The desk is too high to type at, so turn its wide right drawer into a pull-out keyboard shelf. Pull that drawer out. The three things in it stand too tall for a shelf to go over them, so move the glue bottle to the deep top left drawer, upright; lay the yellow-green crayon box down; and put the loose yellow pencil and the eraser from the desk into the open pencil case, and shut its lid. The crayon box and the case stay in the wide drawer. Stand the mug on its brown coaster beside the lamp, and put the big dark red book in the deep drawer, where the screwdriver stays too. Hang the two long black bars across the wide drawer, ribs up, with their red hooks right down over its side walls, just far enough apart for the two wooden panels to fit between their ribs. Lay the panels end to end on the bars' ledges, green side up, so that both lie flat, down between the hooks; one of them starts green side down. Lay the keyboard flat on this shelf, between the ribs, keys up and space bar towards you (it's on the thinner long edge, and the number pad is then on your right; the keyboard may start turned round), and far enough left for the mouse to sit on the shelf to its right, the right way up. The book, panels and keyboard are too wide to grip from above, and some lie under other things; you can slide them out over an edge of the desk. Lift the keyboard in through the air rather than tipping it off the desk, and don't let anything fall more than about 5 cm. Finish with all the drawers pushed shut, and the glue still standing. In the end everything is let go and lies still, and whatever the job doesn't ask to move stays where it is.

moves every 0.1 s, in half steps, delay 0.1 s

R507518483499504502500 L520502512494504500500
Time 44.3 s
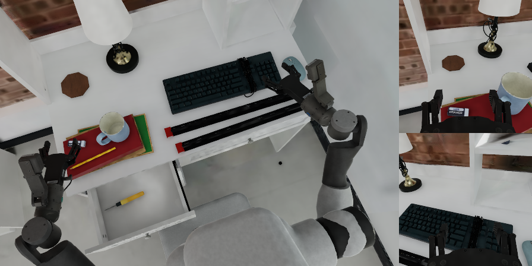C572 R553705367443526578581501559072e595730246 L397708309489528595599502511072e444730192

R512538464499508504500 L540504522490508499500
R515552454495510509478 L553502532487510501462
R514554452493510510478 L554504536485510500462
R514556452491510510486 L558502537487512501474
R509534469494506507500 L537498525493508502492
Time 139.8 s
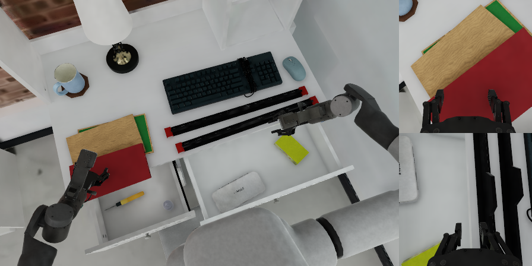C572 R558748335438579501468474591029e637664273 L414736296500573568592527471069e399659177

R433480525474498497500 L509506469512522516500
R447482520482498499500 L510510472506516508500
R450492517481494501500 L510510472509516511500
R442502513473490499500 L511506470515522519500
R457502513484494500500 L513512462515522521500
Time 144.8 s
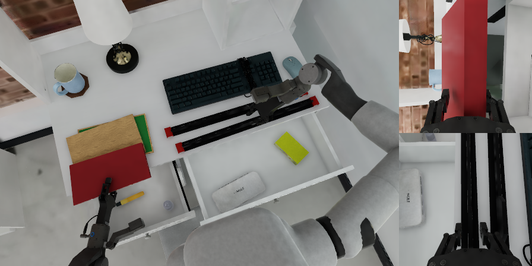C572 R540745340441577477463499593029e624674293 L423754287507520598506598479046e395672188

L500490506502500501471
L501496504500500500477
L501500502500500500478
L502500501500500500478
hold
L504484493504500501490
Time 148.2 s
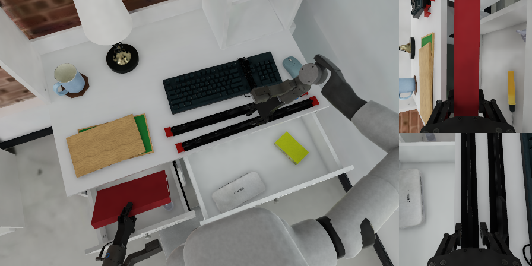C572 R540745340441577477463499593029e624674293 L440761267513547587517586451032e396664182

L484546543485500494490
L484536541489502495490
L484534543490500497490
L482544549487500496490
L486534544490500497490
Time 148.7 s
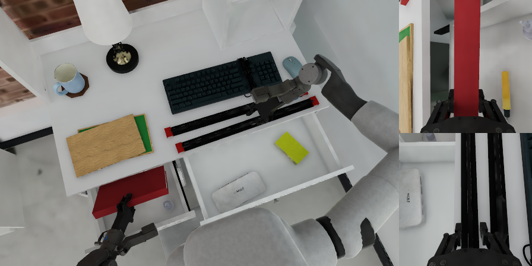C572 R540745340441577477463499593029e624674293 L437772277515558580521577440033e395669187

L483534545490500497490
L481546547487500494490
L482532543490500497490
L485530537494500498490
L487536538494500498490e505538520
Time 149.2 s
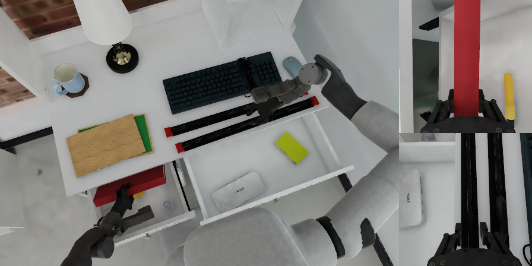C572 R540745340441577477463499593029e624674293 L434781286517564575524571434033e394676193

L486538534e505538518
L490534522
L493534517
L493532519
L496526507493500496514
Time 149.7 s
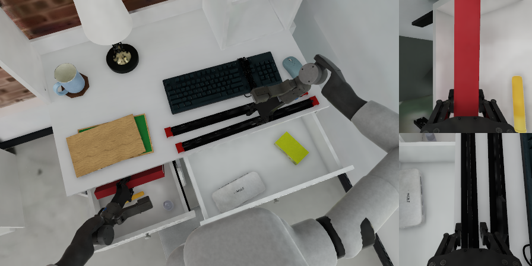C572 R540745340441577477463499593029e624674293 L431789293517565574524570433033e395683198

L502522494487500494514
L500520492487500496523
L500520494487500496514
L499522496485500494520
L499522498487500494514
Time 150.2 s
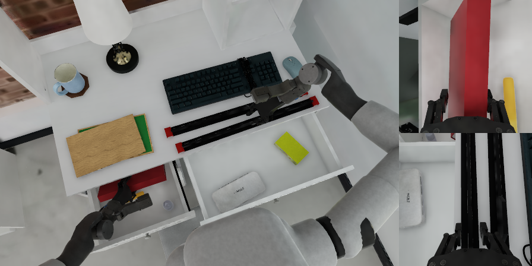C572 R540745340441577477463499593029e624674293 L432795292521572566527561425061e396686201

L499526496487500496511
L500532492485500496500
L502520484490500497500
L504506478
L506494464
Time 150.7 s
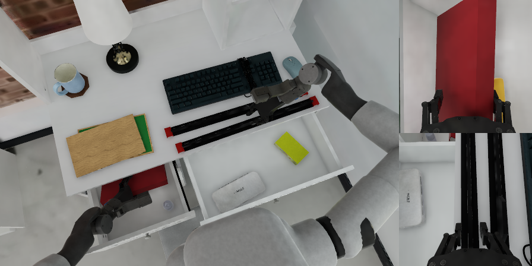C572 R540745340441577477463499593029e624674293 L432799291523576560528554421072e396686202

L505488454
L494466446
L487446444
L488430455
L492418469
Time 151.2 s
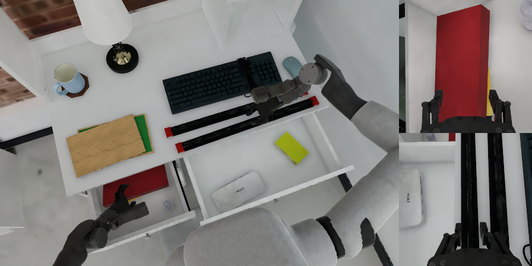C572 R540745340441577477463499593029e624674293 L431789280523577560528554421072e395677193

L496406486
L497402495
L498440499
L498484499
L502504494
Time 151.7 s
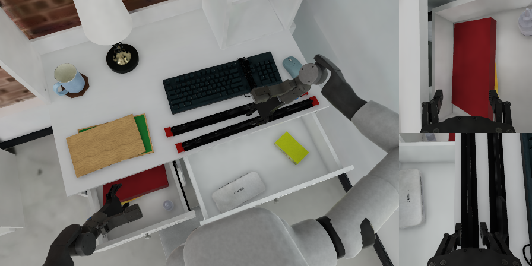C572 R540745340441577477463499593029e624674293 L430770278523576560528554421072e396663183

L502504494
L502504494
L500504494
L499504496
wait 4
R502510501505500489500
R502522501510500480500
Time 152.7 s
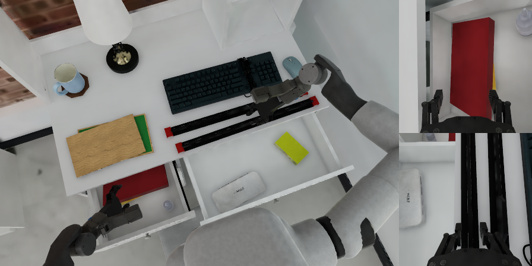C572 R541746340442579478463499593029e624674293 L430771277523577560528553420072e396663183

R497530497506498487500
R495536495
R499526498
R499510498
R496502499500500500471
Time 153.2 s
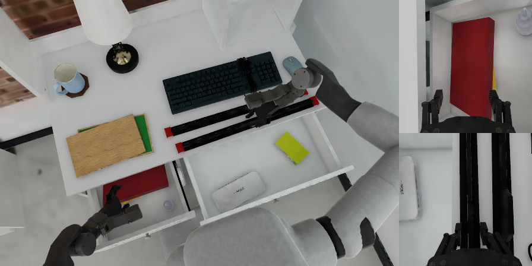C572 R541752340448583480463499593029e623674294 L430771277523577560528553420072e396663183

R499500498500500500471
R499500498500500500484
R499500498500500500493
R499500498500500500493
R501500498500500500493
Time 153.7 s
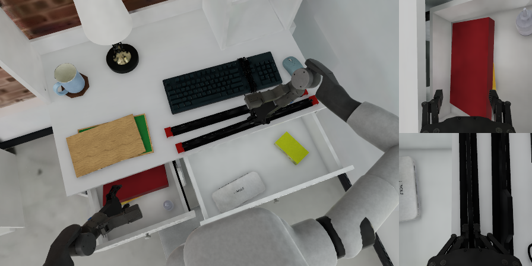C572 R541752340448583481463499593008e623674294 L430771277523577560528553420072e396663183

R500484500
R500468500
R497448503
R496438505
R496458505
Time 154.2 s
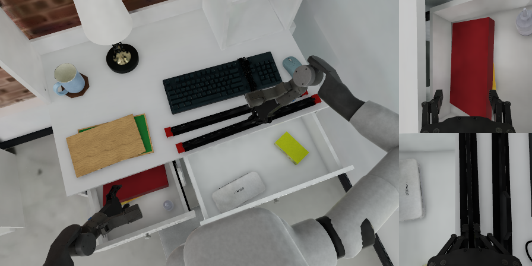C572 R541745339449584480463500593008e624673293 L430771277523577560528553420072e396663183

R496482505
R497494503
R497494503
R497494503
R498494501
hold
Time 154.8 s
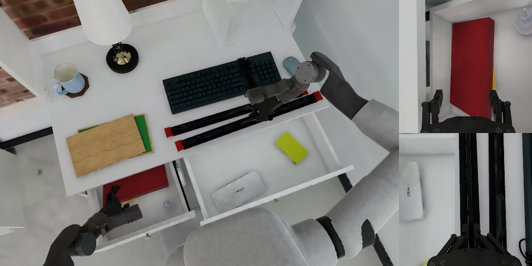C572 R541743340449584481463499593008e625672293 L430771277523577560528553420072e396663183

hold
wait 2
R510508478 L497478495502488494500
R521516456498498499493 L495454488501478488500
R527526439495498496493 L493452496501476488500
R527528435494498498493 L489456509501478488500
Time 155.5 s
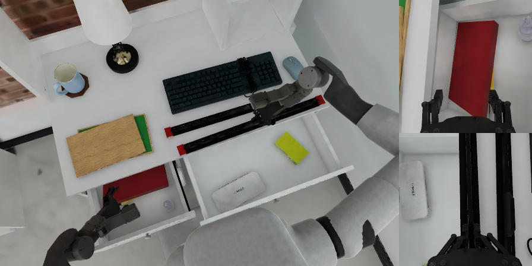C572 R544744333449584480463500593008e628670289 L429764275520576562542551425072e397659179

R528528431494500498493 L487458517501478488500
R516518457 L490474512501488496500
R514516456496498499493 L489478518501488496500
R521522446496500499493 L482472526499482489500
R528528429492500498493 L478466533499480489500
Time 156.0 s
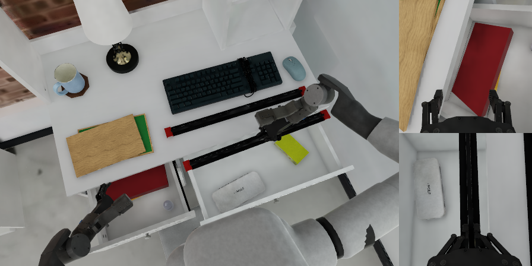C572 R550749320450584478463503593008e634668281 L426757280517575564559545433072e399657177

R517518455 L485478523501488496500
R514516456 L486482527502488494500
R522520444496500499493 L480480536499480489500
R529528427493500496493 L472474546498478491500
R516518457 L484484529499488496500
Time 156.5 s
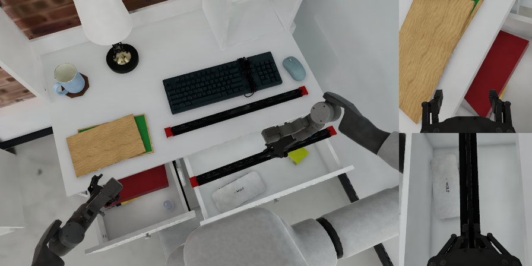C572 R554753309451583475464506593008e637664274 L421753286512575566571539442072e398658178

R517518455496500499493 L484486533500488494500
R522522444496500499493 L476486541497480489500
R529528427492500498493 L471478552498480491500
R515518454 L483486532499488496500
R517520455 L482488534499488496500
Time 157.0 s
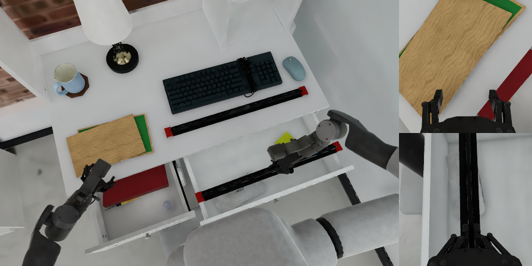C572 R559758296451583473465510593008e640660267 L416749295508576565582532453072e396662182

R522526444496500499493 L474490542496480491500
R529532427492500498493 L470482554497478489500
R514518456 L482488534499488496500
R505506481 L478488540497486495500
R500502494 L470492554493476488500
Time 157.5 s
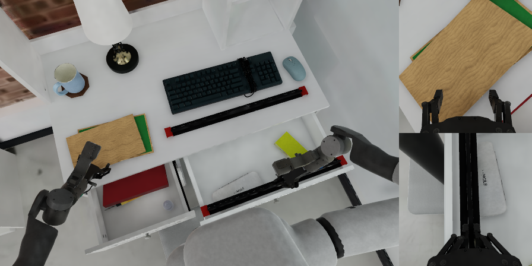C572 R564763286452583471465512593008e641657263 L410748305504578562591522466072e394667190

R500502494 L473486553498480491500
R500502494 L473490553498478493500
R502502494 L469496560493472488500
L480492550496480491500e500536546
L477494552496480493500e505540549
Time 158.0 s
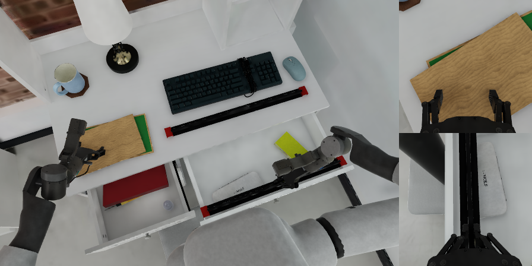C572 R564763286452583471465512593008e641657263 L403745319499581559598512485072e393674203

L476506558493472490500
L483504547496480493500
L486504548496480493500
L483508553494474492500
L490506551496478493500
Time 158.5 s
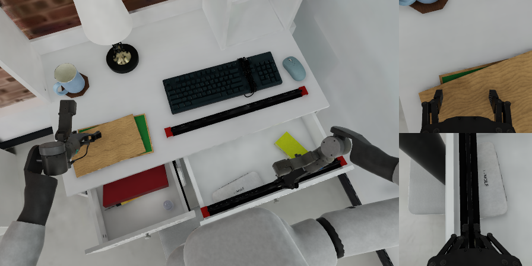C572 R564763285452583471465512593008e641657263 L398747332493585553600504507072e395682216

L492506542497484495500
L495508534497486497500
L499508527498488499500
L498506522498492499500
L499506518498494499500e504494522
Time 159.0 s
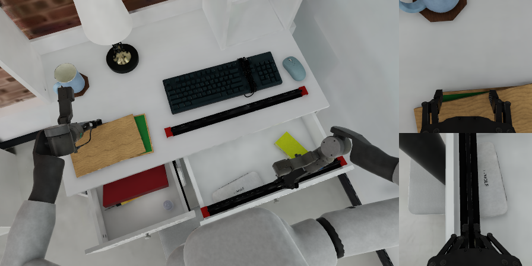C572 R564763285452583471465512593008e641657263 L397749339490586550598501518072e398686226

L498504516500492500500e503490519
L496504513500494500500
L499504512498494499500
L499504512498494499500
L501502511
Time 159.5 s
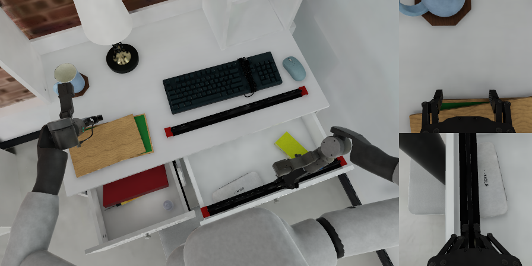C572 R564763285452583471465512593008e641657263 L397751343488587548597500524072e400685231

L498500506
hold
hold
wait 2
R500512500
R498524499
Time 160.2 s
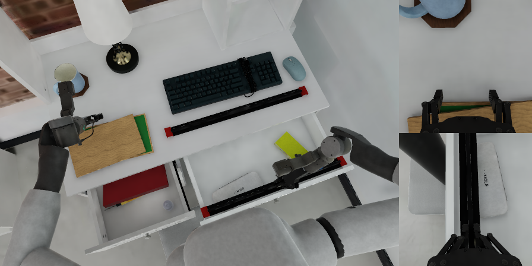C572 R564764286452583471465512593008e641657263 L397751344487587548597500525072e400685232

R498526499
R499522498
R498514499
R499504498
R498500499500500500514
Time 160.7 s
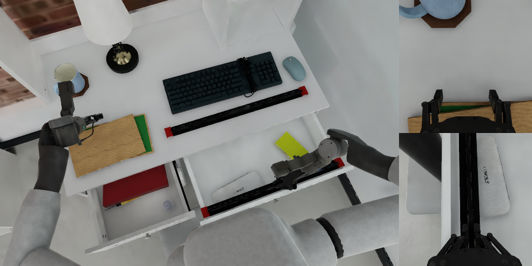C572 R564769285452583471465512593008e640659266 L397751344487587548597500525072e400685232

R498500499500500500508
R498500499500500500506
hold
hold
hold
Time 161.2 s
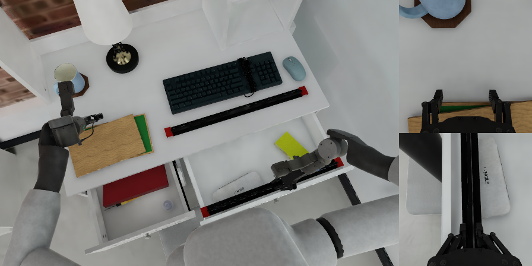C572 R564768285452583471465512593016e640659265 L397751344487587548597500525072e400685232

R500482500
R500464500
R501448504
R501438504
R499462504
R499488504
